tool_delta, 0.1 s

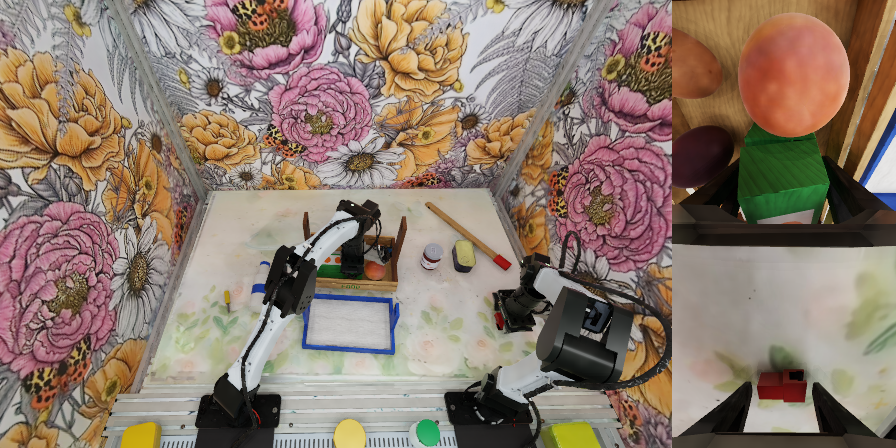R 481 868 348, 0 100 0, 3 0 -100, 65. L 52 843 513, 2 100 -1, -6 -1 -100, 73. Camera 889, 0 78 63, 100 0 0

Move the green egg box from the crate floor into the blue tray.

R500499505500500499501 L502496505502502500501
